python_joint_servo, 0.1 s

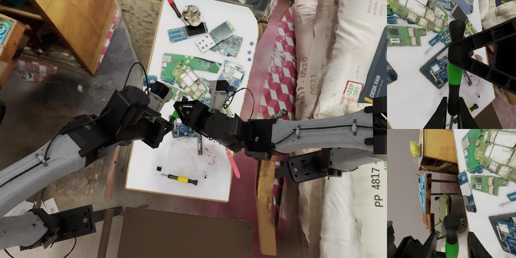R joints 69 92 43 22 26 91, 224 -22 148, 70 59 -41, -18 -41 -89, 39. L joints -58 93 64 -24 15 -20, 188 24 139, 9 -62 -78, -70 -60 40, 15. Camera 10 2 829, 22 -6 -97, -23 -97 1
right.servo_j([1.205, 1.602, 0.745, 0.381, 0.461, 1.588])
right.gripper.move(0.039)
left.servo_j([-1.008, 1.624, 1.114, -0.424, 0.258, -0.349])
left.gripper.move(0.015)

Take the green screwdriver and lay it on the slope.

right.servo_j([1.247, 1.498, 0.697, 0.311, 0.494, 1.609])
right.gripper.move(0.040)
left.servo_j([-1.005, 1.625, 1.121, -0.427, 0.264, -0.346])
left.gripper.move(0.000)
